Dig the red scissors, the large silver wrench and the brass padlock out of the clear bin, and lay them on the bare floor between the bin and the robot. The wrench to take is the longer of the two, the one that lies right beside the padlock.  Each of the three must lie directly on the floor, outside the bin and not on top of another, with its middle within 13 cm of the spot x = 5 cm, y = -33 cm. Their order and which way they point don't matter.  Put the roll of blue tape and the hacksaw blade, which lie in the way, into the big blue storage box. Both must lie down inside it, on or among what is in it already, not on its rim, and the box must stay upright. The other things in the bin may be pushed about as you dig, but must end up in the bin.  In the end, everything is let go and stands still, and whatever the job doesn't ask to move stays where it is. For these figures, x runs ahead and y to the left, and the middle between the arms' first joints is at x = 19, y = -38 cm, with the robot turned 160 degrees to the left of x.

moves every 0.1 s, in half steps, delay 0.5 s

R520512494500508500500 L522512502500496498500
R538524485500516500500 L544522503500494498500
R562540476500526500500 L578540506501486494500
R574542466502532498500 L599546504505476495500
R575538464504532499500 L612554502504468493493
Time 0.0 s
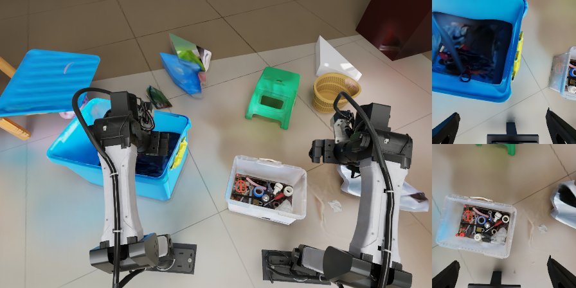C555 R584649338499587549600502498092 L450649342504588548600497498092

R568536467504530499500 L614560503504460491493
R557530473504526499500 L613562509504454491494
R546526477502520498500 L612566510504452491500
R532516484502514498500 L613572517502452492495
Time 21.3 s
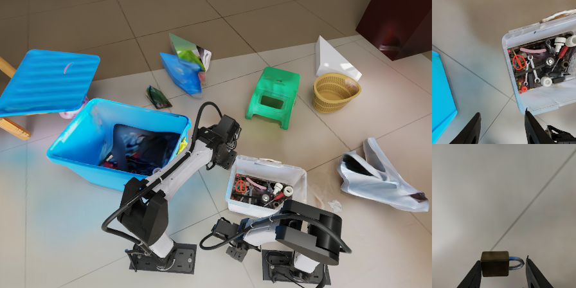C555 R522745285495600500548502588044 L510686350522592532586497450044

R499512506 L583608482500592518495
R499502506 L564622484500592518495
R496496507 L541634488496582520495
R494496507 L525636487494572519500
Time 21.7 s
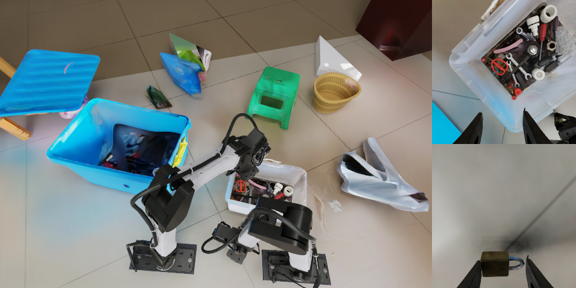C555 R523755285497600499547502588044 L530698346524594523557505418041

R494496507 L518628489491552516500
R494496507 L515618489489536514500
R494496507 L514600491490524510500
R494496507 L512590492490516508500
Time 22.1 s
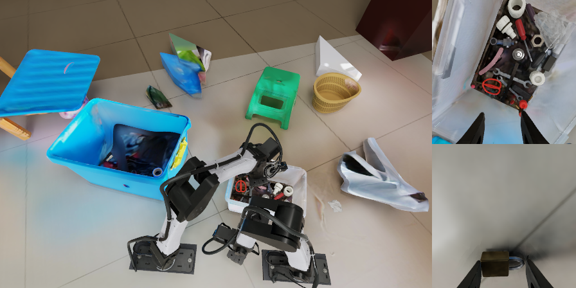C555 R523757285497600499547502588044 L541713345524596513518509402036

R494496507 L512572492493512507500
R494496507 L510560492493508505500
R494496507 L510546492493506505500
R494496507 L510536492495506503500
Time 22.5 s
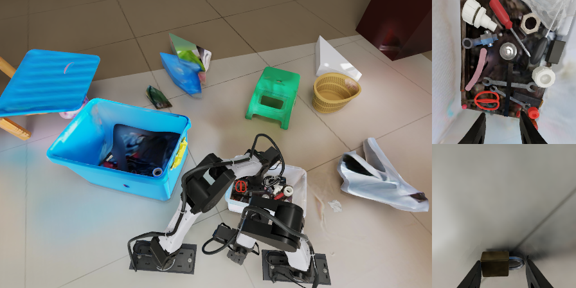C555 R523757285497600499547502588044 L542730345517598504495505400034

R495496505 L508532489495506503500
R493496505 L505532487495506503500
R493496503 L507532487495506503500
R493496503 L505532487495506503500
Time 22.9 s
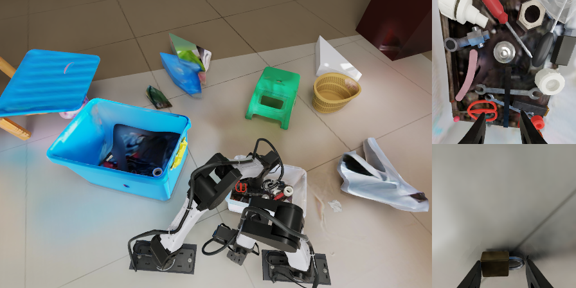C555 R523758285498600500547501588044 L542737345514599502492503400034

R493496503 L505532487495506503500
R493496503 L505532487495506503500
R493496503 L505532487495506503500
R493496503 L505532487495506503500
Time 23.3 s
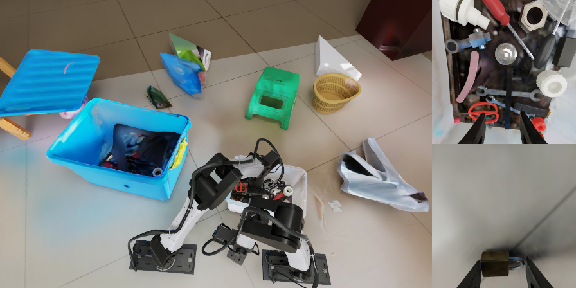C555 R523758285498600500547501589044 L543738346515599502492503400034

R493496503 L505528487495506503500
R493496503 L506518491496504501500
R493498503 L507504497
R496498501 L506498501
L504500501
L504500501
L504500501
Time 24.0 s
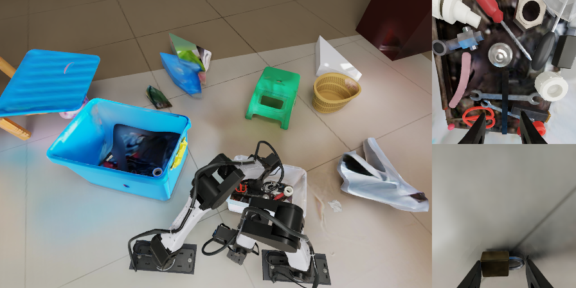C555 R523757285498600501546501589044 L543741344513599500490501400034

L504500501
hold
hold
hold
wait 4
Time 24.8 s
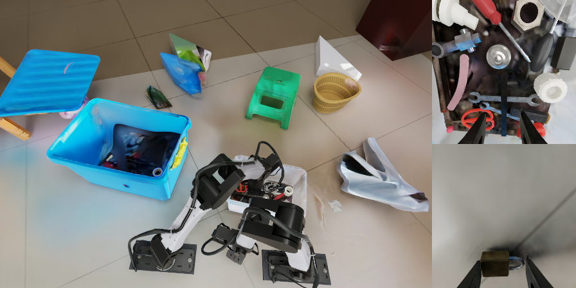C555 R523757285497600501546501589044 L543741344513599499490501401034

hold
hold
R500500500500500500518 L500518500500500502500
R500500500500500500518 L500536500497500505500
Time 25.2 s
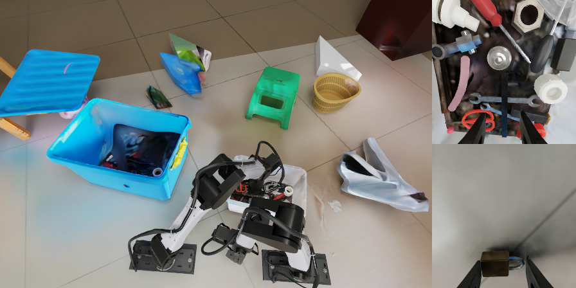C555 R522757285497600501547501589044 L544741344514599499490500401034

R500500500500500500512 L498548498497500505500
L498548498497500505500
L498538498
L502530502
L502524500
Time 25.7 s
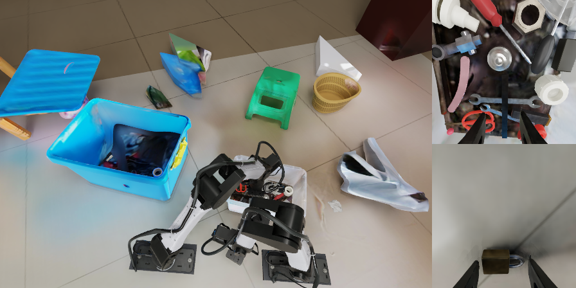C555 R522757285497600501547501588055 L544743344513599499490500401034

L500522500
L498514500
L498506500
hold
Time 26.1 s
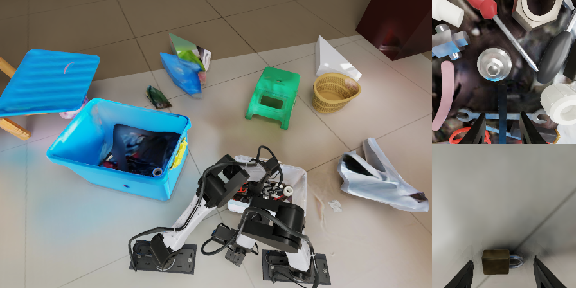C555 R522757285497600501547501588061 L544751344511599497489498401034

hold
L498502500500500502493
L498502500500500502493
L498502500500500502487
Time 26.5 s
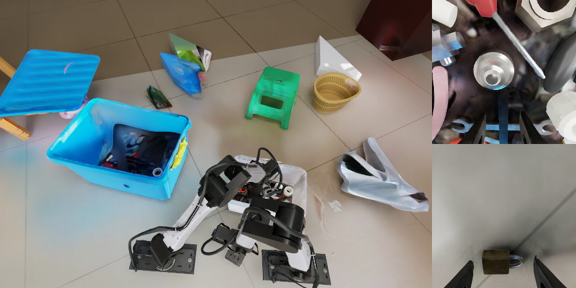C555 R522757285497600501547501588061 L544754344511599497489498401034

L496502499500500502487
L496502497500500502487
L496500499500500502490
L496500497500500502492
L498500500500500502494
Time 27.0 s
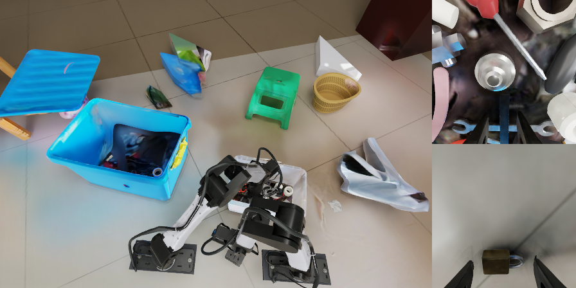C555 R522757285497600501547501588061 L544754344511599497489498401026

L498500500500500500495
L498500500500500500495
L495502497
L495502497
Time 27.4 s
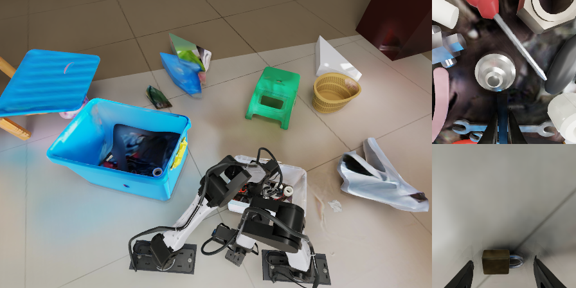C555 R522757285497600501547501588061 L544754344511599497489498401010

L495502497
L495502497
L495502497
L495502497
L495502497
L495500497
L495500497
L495502497
L495500497
L495502497
L495502497
L502480500502500498492
L511458506505500495492
L517430506505500495492
L525400507507500493492
L539370510508500489492
L550350516511498488492
R491482504501500506500 L543328517510492490492
R480462508504500511500 L534316511506486493492
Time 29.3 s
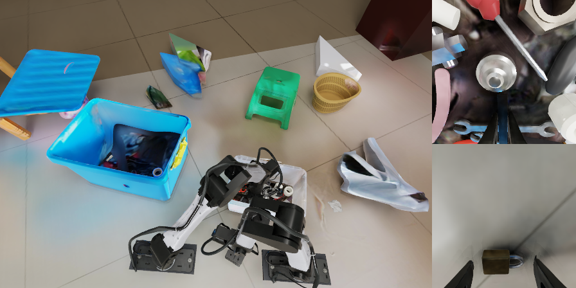C555 R522757285497600501547501588061 L544754344510599496489497401009

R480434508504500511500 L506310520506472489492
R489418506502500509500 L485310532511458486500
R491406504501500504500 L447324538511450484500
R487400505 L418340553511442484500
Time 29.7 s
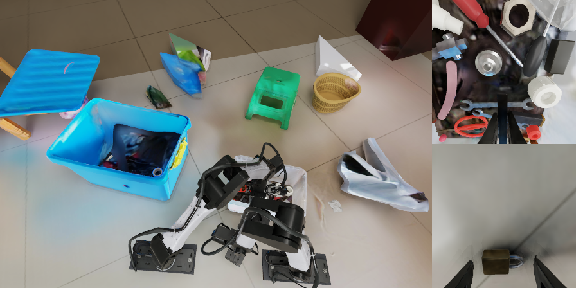C555 R522757285497600501547501588061 L545741342507600493488494401009

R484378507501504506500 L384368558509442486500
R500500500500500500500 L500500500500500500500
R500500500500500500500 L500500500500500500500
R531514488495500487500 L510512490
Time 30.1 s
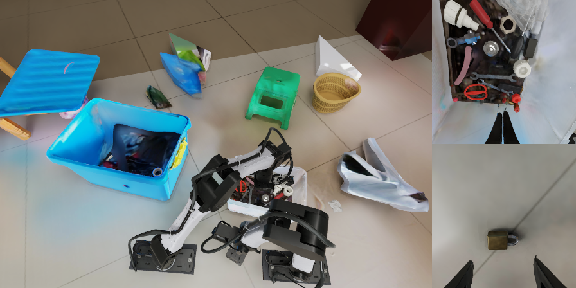C555 R523746285496600501547501588061 L544717341506600492498492400000

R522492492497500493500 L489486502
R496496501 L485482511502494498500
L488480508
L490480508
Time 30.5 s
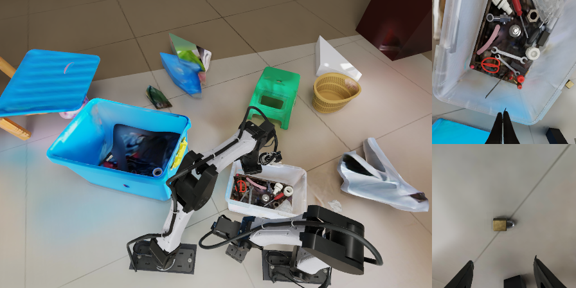C555 R522735286495600502547501588061 L534703347511599497517496402000

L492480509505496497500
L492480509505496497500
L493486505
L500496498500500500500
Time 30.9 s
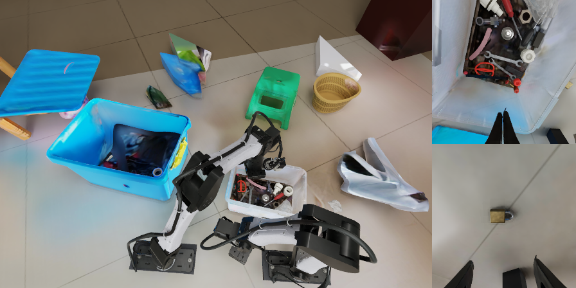C555 R525735284500600500547500588061 L536705346510599496515494401000

L503500496
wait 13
R510508500 L494516501505486503500
R520518500 L489532502513470509500
R529522498499500496500 L477550502519450516500
R531522500 L473552505529434520500
R524518503 L468552508532424523500
R522516504 L463548513536418524500
R516510503 L464552517540414524500
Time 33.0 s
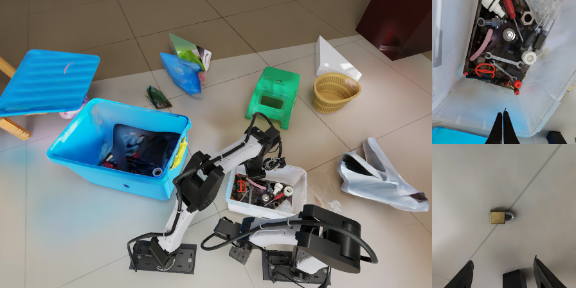C555 R526736284499600500547500588061 L536708346510599497518495402000

R511508504 L460564516540412526500
R507506504 L456578516537412528500
R507504504 L454582513537412528500
R507504504 L458572516538418526500
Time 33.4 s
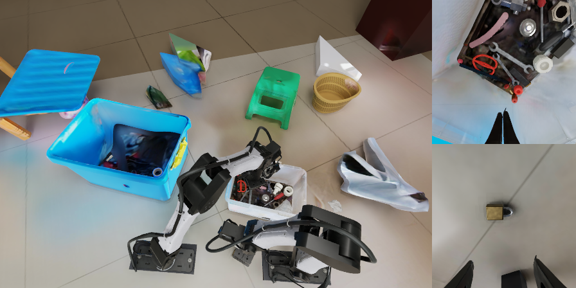C555 R529739283499600500547500588061 L534720344500600508546507411000

R507504504 L469558520540424522500
R507504504 L483540525540436516500
R507504504 L489530524538446514500
R507504504 L492518521531460510500
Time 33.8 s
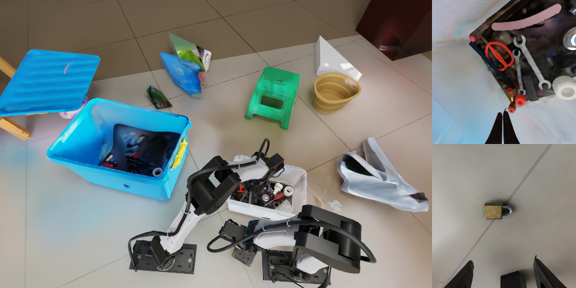C555 R530739283499600500547500588061 L530730344482596520575527439000

R507504504 L494512519527470509500
R506504501 L498502518519482506500
R504504501 L503498517516492503500
R504502501 L501496515511498504500
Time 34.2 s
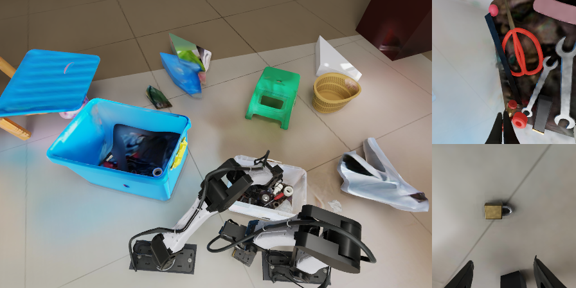C555 R530739283499600500547500588062 L526742344463591521586542470000

L501496515509500504500
L502496513509502504500
L502496513509502506500
L502496513509502506500
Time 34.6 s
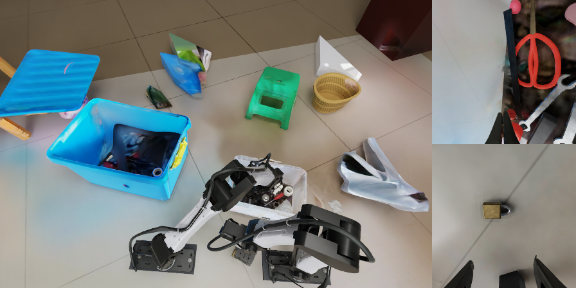C555 R530740284500600500547500588062 L525746345456587521588547491000

L502496513509502506500
L502496513507504506500
L502496513507504506500
L502496513507504506500
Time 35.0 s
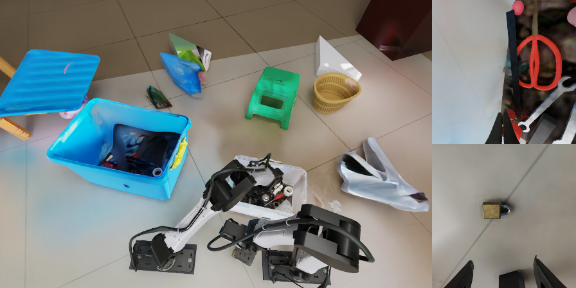C555 R530740284500600500546500589062 L525746345455587522588547493000

L502496513507504506500
L502496513507504506500
L495510515507504506500
L487524514505504507500
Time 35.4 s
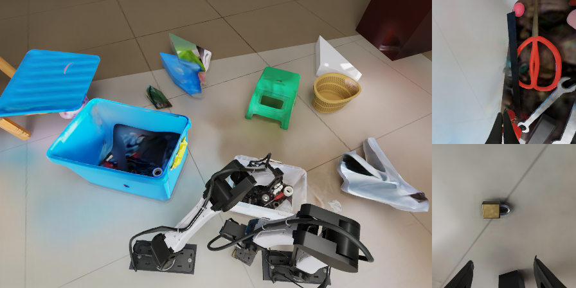C555 R531740284501600500547500589062 L525746346455587522588547494000

L483534511503502507500
L480536508503502507500
L483532505501502506500
L481530502501502506500
L480530500499502506500
L480528500499502506500
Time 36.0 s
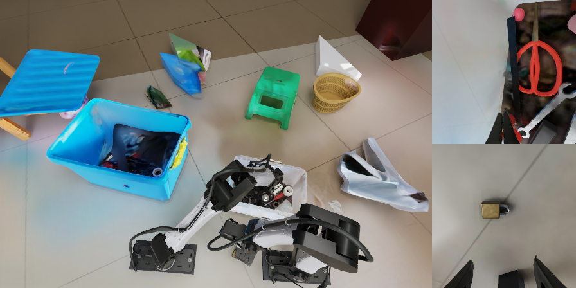C555 R531740284501600500547500589062 L525747347454585524587549494000

L478520500496502507500
L480514500496502507500
L482510500
L485508503
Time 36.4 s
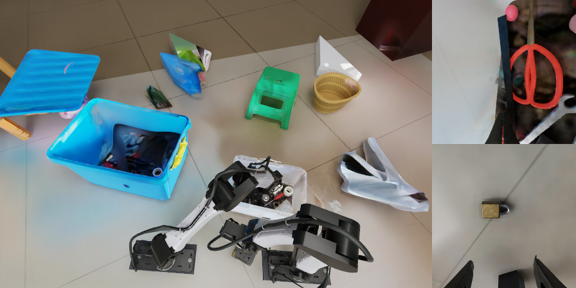C555 R531740284501600500547500589062 L525752347454585526587549495000

L485508503
L485508503
L485508503
L485508503
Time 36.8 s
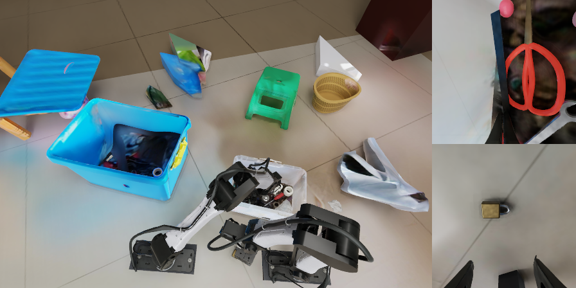C555 R531740284501600500547500589062 L524754347454585526587549494000

L485508501
L486508499
L490504498
L494502499
L494500499
L496500499
L494500499
L496500499
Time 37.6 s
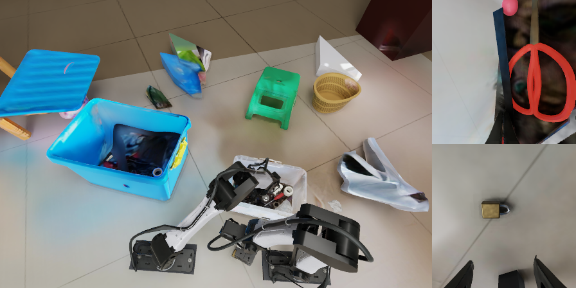C555 R531740284501600500547500589062 L523754348452584525586551493000

L496500499
L496500499
L496500499
L496500499
L496500499
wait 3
L505500497500498498500
L511500494501498496500
L520500492
L526500491499500494500
L532502492500500492500
L537502491500498490500
L537502491500498490500
L533502490500498490500
L530502492500498492500
L528502491500498492500
L530502492500500492500
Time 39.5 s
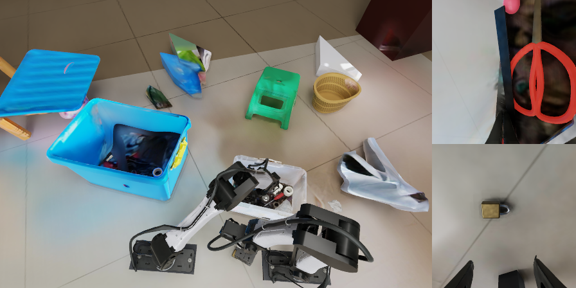C555 R531740284501600500547500589062 L522755348452584526586551493000

L528502491500500492500
L528502491500500492500
L528502491500500492500
L528502491499500494500
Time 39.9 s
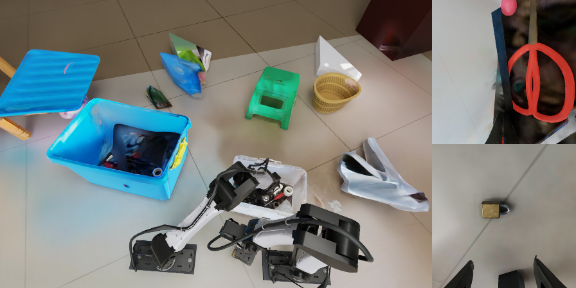C555 R531740284501600500547500589062 L523755348452584526586551494000

L527502489497500493500
L528502491500500492500
L528502491500500492500
L528502491500500492500
L528502481499506496500
L530502471500512500500
L528502473500512500500
L520502480500508500500
L513502488
L510502490
L510502490
L510500490
L510500490
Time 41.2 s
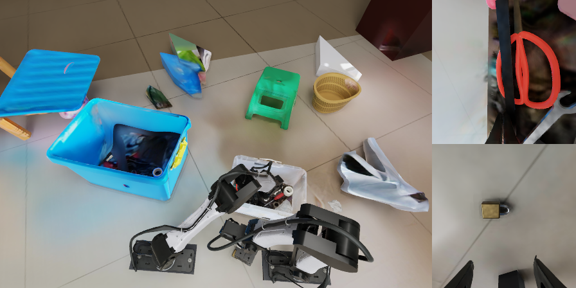C555 R531740284501600500547500589062 L525755345453584528585551491000

L510502490
L510502490
L510502490
L510502490
L510500490
L510502490
L510502490
L510502490
L509486496496498491500
L507470504493492484500
L515458505490492467514
L529444508490492451513
L535440509490492449516
L538440506491496455508
L533454500492500468500
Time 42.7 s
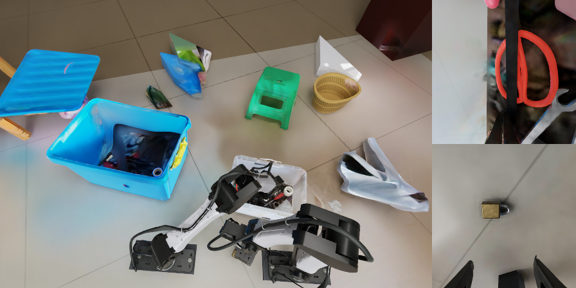C555 R531740284501600500547500589062 L525755345453584528585551490000

L526464501496500479500
L522468502499500485500
L521466506500500488500
L521466508502500488500
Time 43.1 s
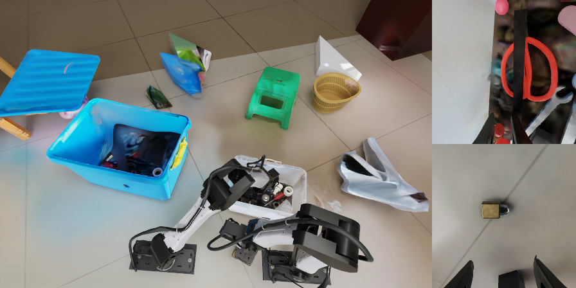C555 R531740284501600500547500589062 L526751346467592523593535493018

L520464510502500488500
L520464510502500488500
L520464510502500488500
L520464510502500488500
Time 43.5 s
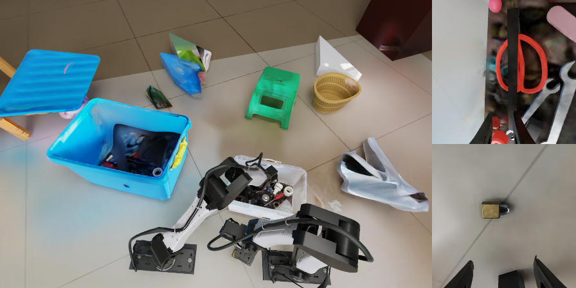C555 R531740284501600500547500589062 L527750345473594520595529492020

L520464510502500488500
L518464510504500489500
L518464512504498489500
L518464512504498489500
L520462512504498489500
L500500500500500500500
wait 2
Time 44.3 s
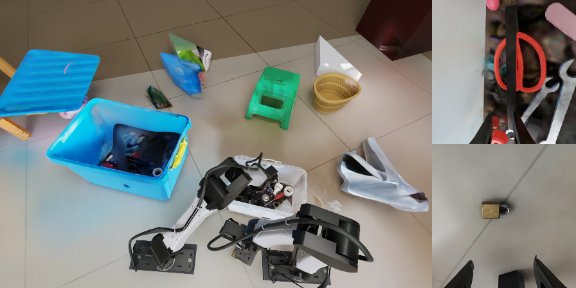C555 R531740284501600500547500589062 L527750345473595519595528492020

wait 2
L509498508501498494500
L516498513504496491500
L516500513500496488500
L512500511497496487500
L509504508494496489500
L507506504492498488500
L506510499492498488500
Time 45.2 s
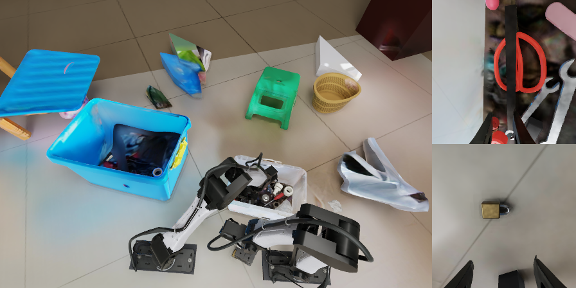C555 R531740284501600500547500589062 L528751345474595520596528492020

L505514497492500490500
L502514492493500493500
L501514494495500493500
L500510492495500495500
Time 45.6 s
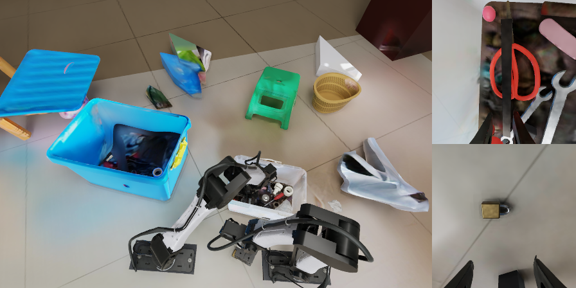C555 R531740284501600500547500589062 L529751347478596520597523494020

L499506494495500495500
L503502496
hold
hold
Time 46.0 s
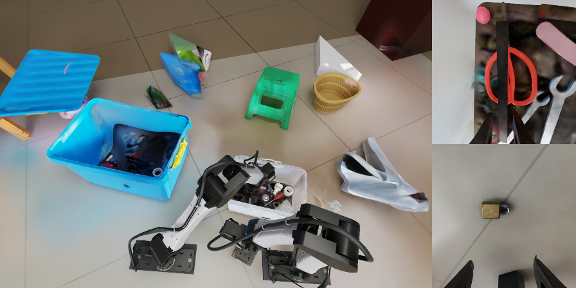C555 R531740284501600500547500589062 L529753348482597518598519494020

hold
L503502496497500495496
L503506496
L501504496
